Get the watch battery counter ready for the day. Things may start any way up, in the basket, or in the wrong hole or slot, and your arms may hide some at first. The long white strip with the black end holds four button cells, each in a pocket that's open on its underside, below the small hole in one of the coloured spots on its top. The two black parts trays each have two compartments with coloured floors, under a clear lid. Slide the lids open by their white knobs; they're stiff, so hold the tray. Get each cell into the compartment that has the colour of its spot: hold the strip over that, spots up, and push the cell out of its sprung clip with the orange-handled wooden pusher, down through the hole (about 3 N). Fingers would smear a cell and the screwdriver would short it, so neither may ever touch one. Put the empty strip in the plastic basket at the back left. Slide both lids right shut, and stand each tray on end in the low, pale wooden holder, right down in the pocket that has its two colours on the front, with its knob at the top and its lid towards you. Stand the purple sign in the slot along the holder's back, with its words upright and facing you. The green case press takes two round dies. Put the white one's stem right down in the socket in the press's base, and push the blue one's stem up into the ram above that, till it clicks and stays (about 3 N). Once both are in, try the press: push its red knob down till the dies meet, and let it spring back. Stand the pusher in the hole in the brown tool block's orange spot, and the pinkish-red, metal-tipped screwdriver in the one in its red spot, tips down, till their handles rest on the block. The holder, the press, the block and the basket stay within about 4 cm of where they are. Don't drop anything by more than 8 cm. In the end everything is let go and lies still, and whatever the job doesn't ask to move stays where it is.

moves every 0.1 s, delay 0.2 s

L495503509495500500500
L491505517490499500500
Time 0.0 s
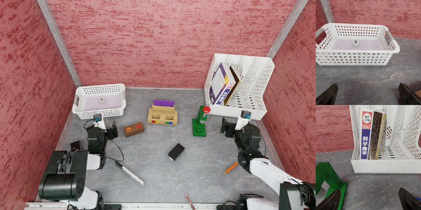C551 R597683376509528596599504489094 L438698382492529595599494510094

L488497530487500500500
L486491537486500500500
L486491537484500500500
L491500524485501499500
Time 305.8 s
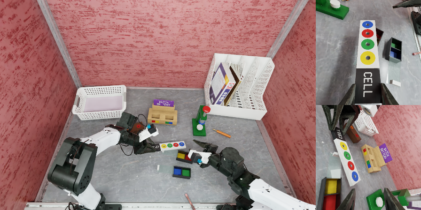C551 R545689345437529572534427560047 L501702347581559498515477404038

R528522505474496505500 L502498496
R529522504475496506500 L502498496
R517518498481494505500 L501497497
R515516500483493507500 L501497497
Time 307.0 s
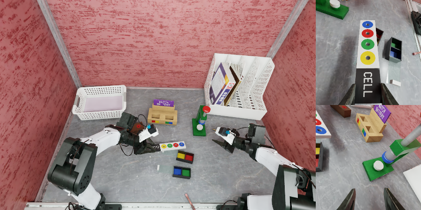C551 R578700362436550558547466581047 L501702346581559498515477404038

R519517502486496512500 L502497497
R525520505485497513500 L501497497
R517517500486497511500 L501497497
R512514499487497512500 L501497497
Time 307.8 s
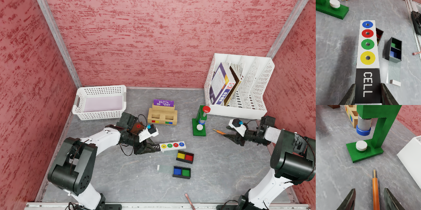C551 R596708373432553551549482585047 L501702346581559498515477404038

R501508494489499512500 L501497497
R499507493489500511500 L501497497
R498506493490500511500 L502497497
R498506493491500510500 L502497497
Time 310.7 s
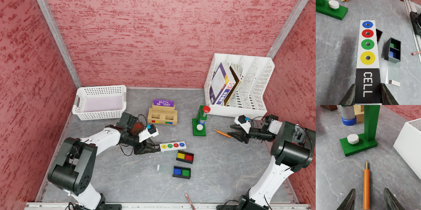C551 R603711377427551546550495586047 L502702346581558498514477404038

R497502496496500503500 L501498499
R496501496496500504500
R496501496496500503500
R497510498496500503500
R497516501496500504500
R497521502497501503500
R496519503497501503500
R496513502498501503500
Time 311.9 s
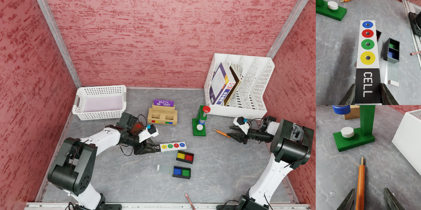C551 R604717380428551547551493586047 L502702346582557497513476404038

R490514490495500504500
R491512491495500504500
R492510492495500504500
R492508493495500504500
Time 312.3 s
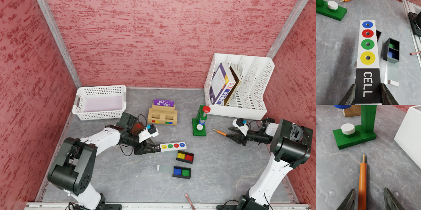C551 R604720379428551547551493586047 L502702346582557497513476404038

R492507493495500504500
R492507493495500505500
R491507492494500505500
R491506492494500505500
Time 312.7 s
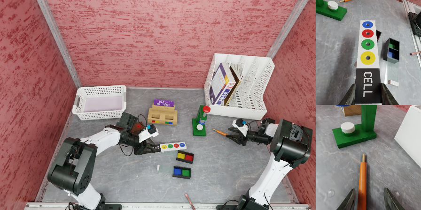C551 R604720379428551547551492586047 L502702346582557497513476404038

R492506492494500505500
R491506492494500505500
R491506492494500505500
R491506492494500505500
R492506493494500505500
R492506492494500505500
R492505493495500504500
R492503493495500504500
R493503494495500504500
R493502494496500503500
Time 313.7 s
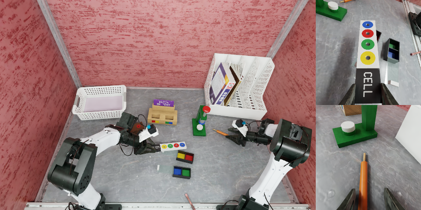C551 R604721378428551547551494586047 L502702346582557497513477404038

R493502494496500503500
R493502494496500503500
R494501495496500503500
R494501496496501503500
R495501496496501503500
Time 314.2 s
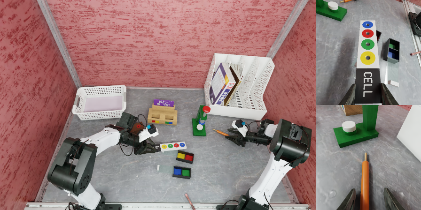C551 R603722378427551546551494586047 L502702346582557497513477404038

R496501496497500503500
R497500498
R497500498
R497500498
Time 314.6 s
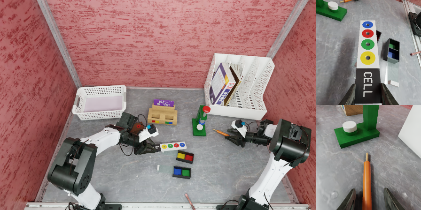C551 R603722377427551546551497586047 L502702346582557497513477404038

R497500498
R497500498
R497500498
R497500498
R498500498
R498500499
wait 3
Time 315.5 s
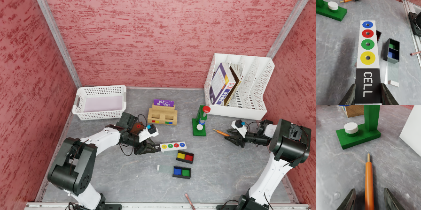C551 R602722377426550545551499586047 L502702346582557497513477404038

hold
R500502500
R501502501
R501502501
hold
R501499501501500499460
R501499502501500499460
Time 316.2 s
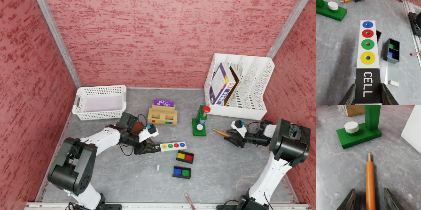C551 R602723376426550544551500586047 L502702346582557497513477404038

R501499502501500499473
R501499501501500499489
R501499501501500499489
R501499501501500499489
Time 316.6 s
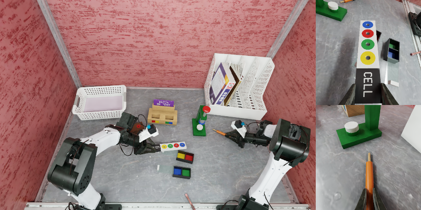C551 R602723376426550544551500586012 L502702346582557497513477404038

R501499502
R501499501
R501499501
R501499502
R501499502
R501499501
R501499501
R501499501
R502499501
R502499501
R501499501
R501499501
R501499502
R501499502
R501499501
R502499501
R502499501
R501499502
R501499501
R502499501
R502499501
R502499501
R501499501
R501499501
R501499501
R497485498499502499490 L504501488503502506490
R493471495498503499490 L508502476506504511490
R492467494498503499490 L508503473506504513490
R493469493493507498490 L507504468506499515490
R494479491487511499490 L506506467505493517490
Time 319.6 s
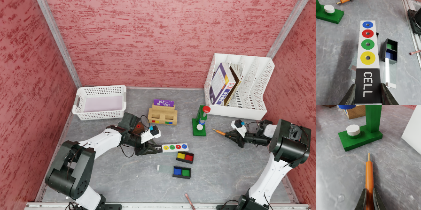C551 R600719376426550545552501586012 L505699342580560497509483402038

R495489489484512500490 L504507470504491516490
R495490488481514499490 L502502473506485515490
R494489487480516498490 L497503477507478515490
R491487484477519498490 L492504475507473516490
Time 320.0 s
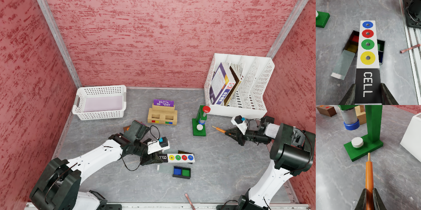C551 R597712374429553545558508581012 L510696330574568501508493401038

R489486482476520498490 L491501476508470515490
R488488481476521498490 L489506479507467513490
R486491479475522498490 L489512479507465512490
R492496483480517498490 L486515492506470510490
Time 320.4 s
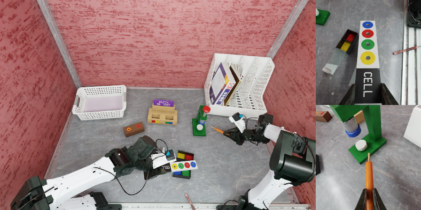C551 R592706370435562544568523569012 L512692316566574516520503402038

R491495483480518498490 L489517495506470502490
R489495481479519497490 L493516496507469495490
R481491477478521496490 L496516492508469489490
R478487475478522496490 L500510496508468484490
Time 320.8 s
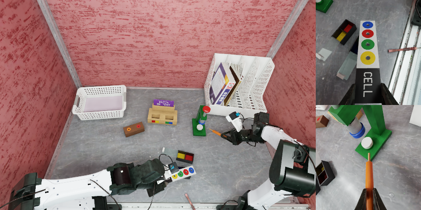C551 R587704365440570540577536552012 L512695306556577529537508407038

R478488474477524496490 L497509506509466480490
R479489474476525496490 L494511508510465478490
R478490473476526495490 L493516507510468479490
R478488474476526495490 L493518506509470481490
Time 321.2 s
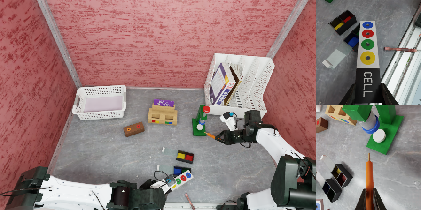C551 R576698357446578532584544532012 L511701297556572541554506416038

R489488485484522495490 L495508512508476484490
R490484488486522495490 L497505514508481486490
R487483486486522494490 L499505515508485489490
R488484489490517495490 L497507514508488493490
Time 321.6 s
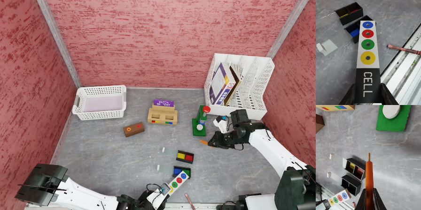C551 R566696349452585521588548506012 L510709294555565552568501426038

R485481488489518495490 L493511514508491495490
R484481486488520495490 L490513515508492495490
R486483489490517495490 L489512515508493496490
R483483487489518496490 L491507514508493498490
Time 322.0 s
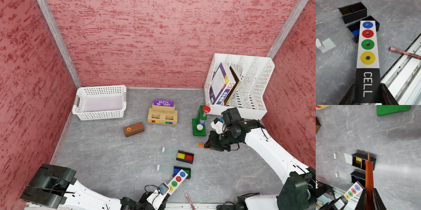C551 R559692343457589513588545487012 L511712295556562555572497431038

R482484485486520495490 L490505512507494500490
R485486489489518495490 L490504512507494501490
R482487488487519495490 L489504512507495501490
R481488487484522495490 L489504512507495501490
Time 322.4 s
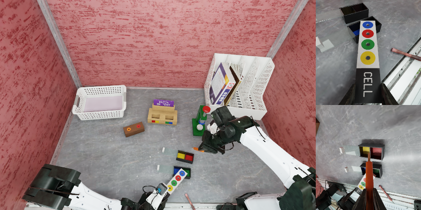C551 R550687337459591506586541471012 L511714295557559557573495432038

R476487486482523495490 L489504512507495501490
R474487486482524496490 L489504512507495502490
R477488487481525496490 L489504512507495502490
R479489486480525497490 L489504512507495502490
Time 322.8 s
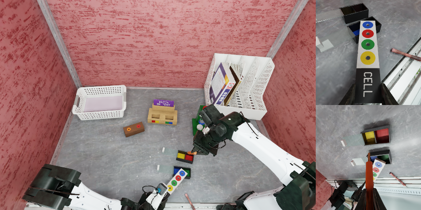C551 R541683333461592496581533452012 L511714295557559557573495432038

R482491488480525497490 L489504511507495502490
R484492488480525498490 L489504511507495502490
R486493491480525498490 L489504512507495502490
R486493493480524498490 L489504512507495502490
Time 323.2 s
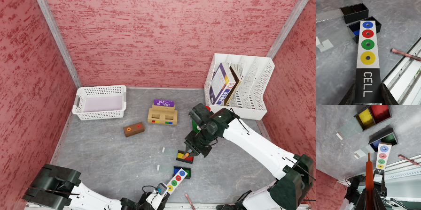C551 R533680328460590485569519430012 L511714295557559557573495432038

R489501498485519498490 L489504512507495502490
R492508501489514498490 L489504511507495502490
R497515503495509499490 L489504511507495502490
R499519504498505499490 L489504512507495502490
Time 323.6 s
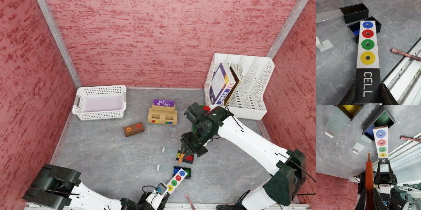C551 R528679326456587477553504416012 L511714295557559557573495432038

R501520505500503499490 L489504512507495502490
R501515505502502499490 L489504512507495502490
R501514505503502499490 L489504511507495502490
R503513504503502499490 L489504511507495502490
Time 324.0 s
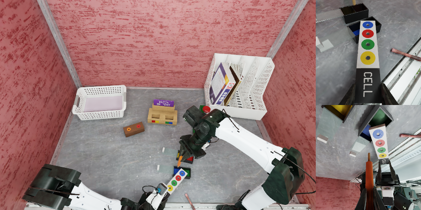C551 R527684325456586474550499413012 L511714295557559557573495432038

R503512503503502499490 L489503511507495502490
R503510503503501499490 L489503510507495502490
R503508503504501499490 L489503510506495502490
R503504503504501500490 L490503510506495502490
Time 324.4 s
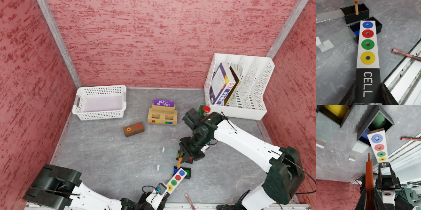C551 R528688325456586474549498413012 L511714296557559557573495432038

R503502503504501500490 L490502510506495502490
R503500503504501500490 L490502510506496502490
R503498503504501500490 L490502510506496502490
R503498503503501499490 L490502510506496502490
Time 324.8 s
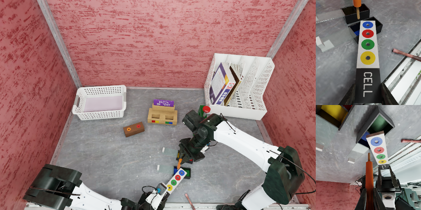C551 R528690325456586474549498413012 L511714296557558558573495432038

R503498502503501499490 L490502510506496502490
R503498503503501499490 L490502510506496502490
R503498502503501499490 L491502509505496502490
R503498503503501499490 L494501506504497502490
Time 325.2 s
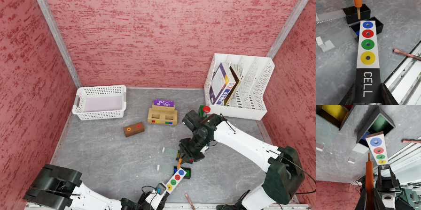C551 R528690325456586474549498413012 L510714296556558559574496433038

R503498503503501499490 L497500504503498501490
R503498502503501499490 L497500504502498501490
R503498502503501499490 L498500503
R503498503504501499490 L498499503
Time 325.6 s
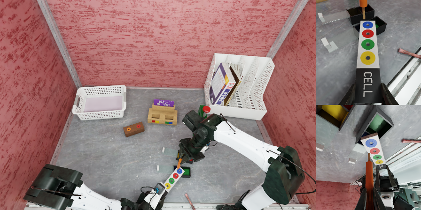C551 R528690325456586474549498413012 L509715298555557561575499434038

R503498503503501499490 L498500502
R503498502503501499490 L498500502
R503498502504501499490 L498499503
R503498503504501499490 L498500503
R503498503504501499490 L498499503
R503498503504501500490 L498499502
R503498503504501500490 L498499502
R503498503504501499490 L498499502
R503498502503501499490 L498499503
R504498502503501499490 L498499503
R504498502503500499490 L499499502
R503498502503500499490
R503498502503501499490
R503500503503501499490 L498498503
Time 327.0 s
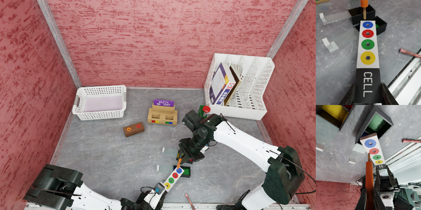C551 R528690325456586474548498413012 L509715298554557562575500434038

R502502504503501499490 L498496504
R502505504503500499490 L497498504
R502507503503500499490 L496500504
R503507503503501499490 L498500504
R503505503503501499490 L499500503
R502503503503501499490 L500499502
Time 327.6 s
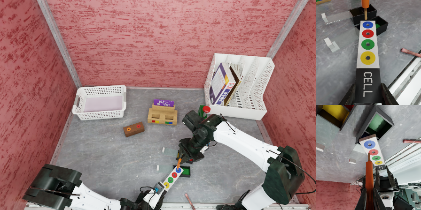C551 R528691325455586474548499413012 L508715299554557562576500435038

R502501504503501499490
R503501503503501499490
R503502503503500499490
R503501503503500499490
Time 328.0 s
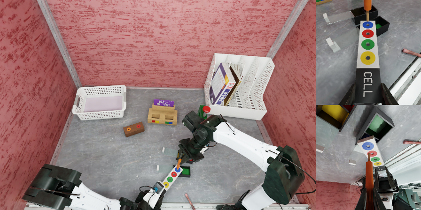C551 R528692325455586474548499412012 L507715299553557563576501435038

R503501503503501499490
R503501503503501499490 L502499499
R503502503503501499490 L502499499
R503501502503500499490 L502499499
R503501502 L502499499
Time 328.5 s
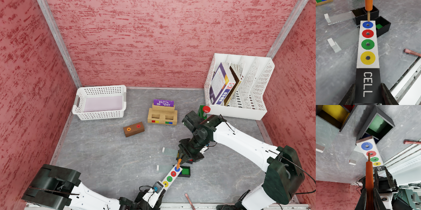C551 R527692325455586474548499412012 L507715300553557563576501435038

R503501502 L502499498
R503501502 L503499498
R503501502 L502499498
R503501502 L502499498
R503501502 L503499498
R503501502 L503499498
R503500503 L502499498
R502499503 L502499498
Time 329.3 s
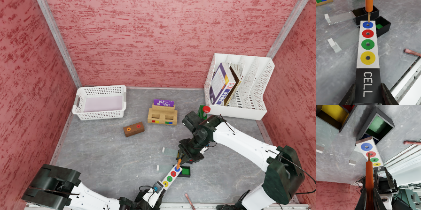C551 R528692325455586474548499412012 L507715300553557563576501435038

R502498502 L502499498
R501499502 L502499498
R501499502 L502499498
R501499501 L502499499
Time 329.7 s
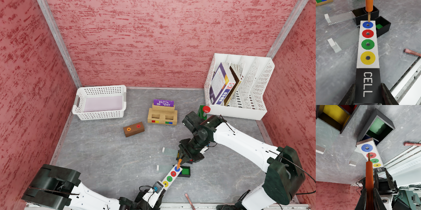C551 R528692326456586475548500412012 L507715300553557563576501435038

R501499501 L502499499
R501499501 L502499499
R501499501 L502499499
R501499501
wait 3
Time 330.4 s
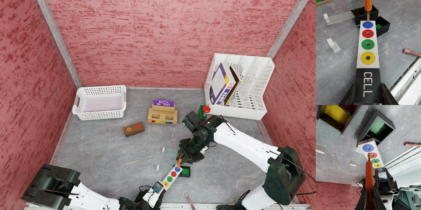C551 R528692326456586476548501412012 L507715299553557563576501435038

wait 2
R500502500
R500504499
R501507499
R501508499
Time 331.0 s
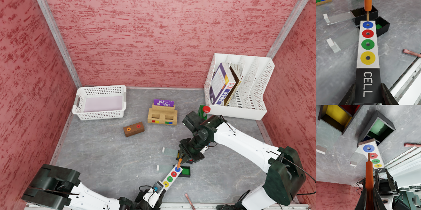C551 R528692326456587477548501412012 L507715299554557563576500435038

R499506501
R498505503
R498505503
R498506502
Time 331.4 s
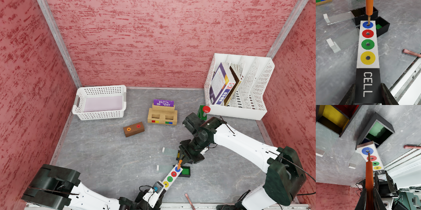C551 R528694326456587477548501412012 L507715299554557563576500435038

R499509501
R500512500
R500511500
R500511500
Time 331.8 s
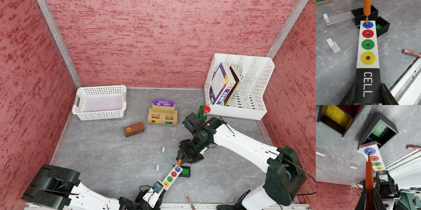C551 R528695326455587478548502412012 L507715299554557563576500435038

R499512501
R499513501
R499511501
R499508501
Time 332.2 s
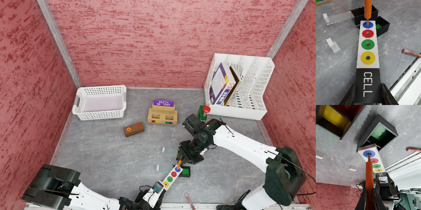C551 R528697326455587477548502412012 L507715299554557562576500435038

R498506501
R498506501
R498506501
R499506501
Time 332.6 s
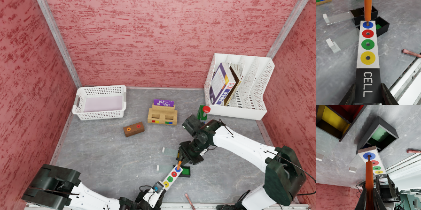C551 R528698326456587478548502412012 L508715299554557562576500435038

R498506501
R499506500
R499506500
R499506500
R499506500
R499505500
R499505500
R499503500
R499503500
R499503500
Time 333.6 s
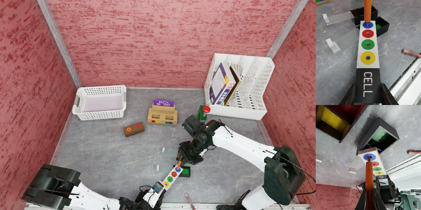C551 R528698326456587478548502412012 L508715299554557562576500435038

R499503500
R499503500
R499502500
hold
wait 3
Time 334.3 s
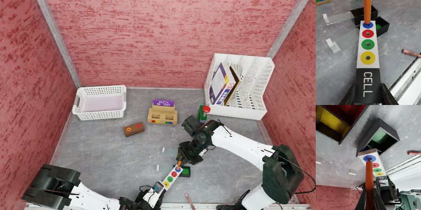C551 R528699326456587477548501412012 L508715299554557562576500435038

R502490496
R504481493
R504472493
R503463495
R502458496
R501458497
R501469498 L498493502
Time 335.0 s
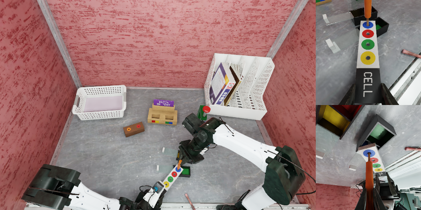C551 R528694326456587477548501412012 L508714299554557562576500435038

R502480497 L497485503501499500490
R518490494 L512484507500494500490
R533493492 L525488511500489501490
R530493493 L521497511501489502490
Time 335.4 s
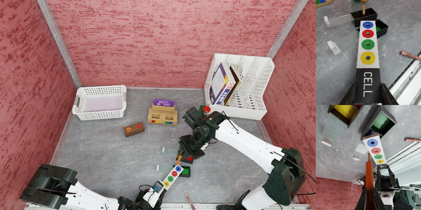C551 R527686327455587478548502413012 L509712299555556562576498435038

R527495493 L519503512501488502490
R520497495 L517503514500486501490
R515503496 L527502517500483501490
R510504497 L528500515500483500490
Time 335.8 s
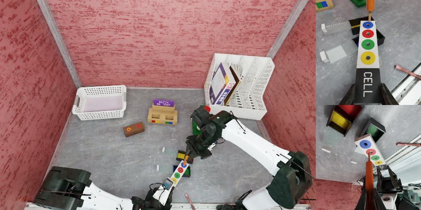C551 R535686327456587477547501412012 L518710302548556568582499443038

R505502496 L517500512501486501490
R503500498 L510503510501488502490
R502500499 L505505510501490503490
R503501499 L505506509501491503490
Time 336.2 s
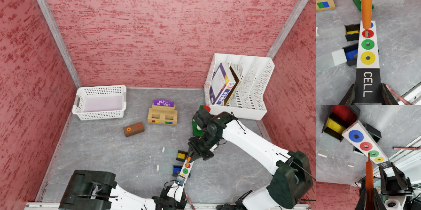C551 R537688326457587476548499412012 L529709305539556573589497455038

R503501499 L503505508501492503490
R502500499 L501504507502494503490
R503500499 L497507507502495504490
R503501498 L493510506502497504490
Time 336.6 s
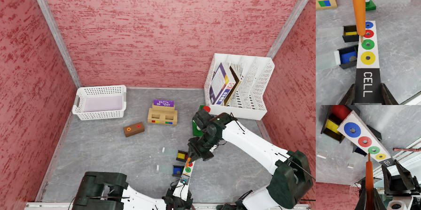C551 R537690326457587476548499412012 L534710306534557575592496461038

R503501497 L492512505502497504490
R503501497 L493512505502498503490
R503499498 L493511505502498503490
R503497498 L493509504501498503490
